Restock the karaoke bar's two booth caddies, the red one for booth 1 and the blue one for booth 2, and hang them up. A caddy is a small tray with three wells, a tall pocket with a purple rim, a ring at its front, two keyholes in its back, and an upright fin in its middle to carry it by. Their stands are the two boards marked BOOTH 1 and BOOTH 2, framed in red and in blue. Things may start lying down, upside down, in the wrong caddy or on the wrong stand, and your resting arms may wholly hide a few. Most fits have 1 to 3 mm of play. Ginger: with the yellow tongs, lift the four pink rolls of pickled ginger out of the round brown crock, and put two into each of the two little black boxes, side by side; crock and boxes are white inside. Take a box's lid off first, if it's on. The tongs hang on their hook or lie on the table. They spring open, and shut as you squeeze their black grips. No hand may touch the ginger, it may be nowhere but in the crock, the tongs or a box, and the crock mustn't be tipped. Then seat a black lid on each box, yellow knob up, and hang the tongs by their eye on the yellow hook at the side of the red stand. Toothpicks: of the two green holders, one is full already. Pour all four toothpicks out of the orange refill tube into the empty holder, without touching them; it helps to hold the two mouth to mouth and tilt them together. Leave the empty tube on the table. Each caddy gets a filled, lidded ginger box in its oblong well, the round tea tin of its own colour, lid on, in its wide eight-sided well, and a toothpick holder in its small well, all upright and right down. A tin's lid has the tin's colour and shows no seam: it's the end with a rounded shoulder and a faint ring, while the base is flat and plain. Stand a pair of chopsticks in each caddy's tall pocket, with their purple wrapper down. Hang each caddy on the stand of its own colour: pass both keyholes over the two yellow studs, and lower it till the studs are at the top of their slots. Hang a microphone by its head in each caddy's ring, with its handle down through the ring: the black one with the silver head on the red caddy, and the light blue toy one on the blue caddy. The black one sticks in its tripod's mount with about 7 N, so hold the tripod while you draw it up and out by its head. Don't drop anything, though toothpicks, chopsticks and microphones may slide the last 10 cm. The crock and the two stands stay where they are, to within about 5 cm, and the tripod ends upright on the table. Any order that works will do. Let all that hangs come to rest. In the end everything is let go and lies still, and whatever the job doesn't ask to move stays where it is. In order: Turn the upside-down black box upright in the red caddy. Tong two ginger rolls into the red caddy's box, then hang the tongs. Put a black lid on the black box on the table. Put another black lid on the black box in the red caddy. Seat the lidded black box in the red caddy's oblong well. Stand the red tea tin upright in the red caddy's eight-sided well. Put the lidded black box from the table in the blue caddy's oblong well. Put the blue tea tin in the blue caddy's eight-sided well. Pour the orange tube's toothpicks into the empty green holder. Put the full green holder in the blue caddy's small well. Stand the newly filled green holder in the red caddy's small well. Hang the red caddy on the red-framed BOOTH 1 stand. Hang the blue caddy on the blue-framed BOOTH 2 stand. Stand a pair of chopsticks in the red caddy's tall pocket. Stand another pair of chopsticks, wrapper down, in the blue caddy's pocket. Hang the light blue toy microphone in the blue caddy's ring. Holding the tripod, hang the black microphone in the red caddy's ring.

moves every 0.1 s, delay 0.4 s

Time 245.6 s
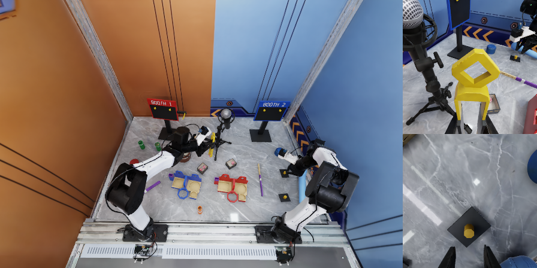C551 R620713354483597517569500572030 L515677376586533539542496409023

L529486498508495493500
L525484500508495492500
L528483497509496492500
L526478499509496491500
L520474503510496490500
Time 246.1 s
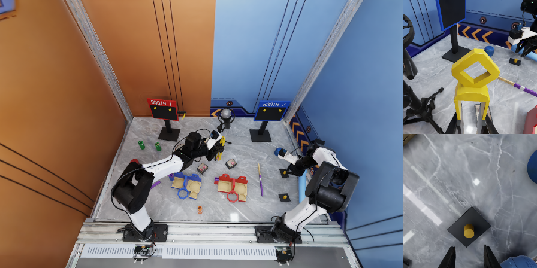C551 R620713354483597517569500572030 L527680372584533543546497411023

L519474504509496490500
L518472506510497489500
L516470506510497489500
L515470505510498489500
L513469505509498489500
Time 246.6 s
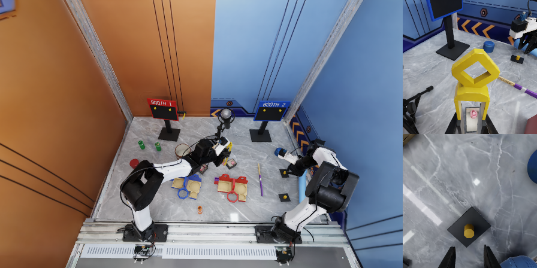C551 R620713354483597517569500572030 L536687368582536545549498413023

L513470505509498489500
L511468505509499489500
L511469505509500489500
L510469505509500489500
L511472504508500489500
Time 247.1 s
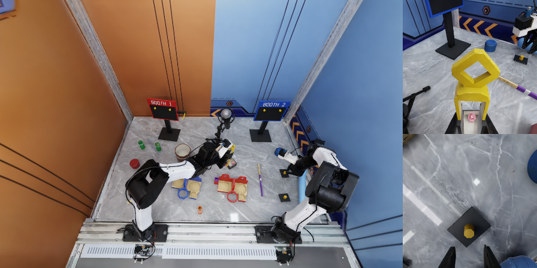C551 R620713354483597517569500572030 L539690368580536547551499414023

L510471503508500490500
L510469503508500490500
L508467504509500490500
L508466504509500489500
L508466504508501489500
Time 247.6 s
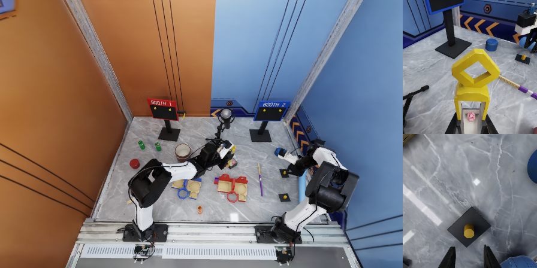C551 R620713354483597517569500572030 L540692368580537548552499415023

L508467504508501489500
L507469503508501490500
L506472503507501492500
L504478502506500494500
L503483501504500495500
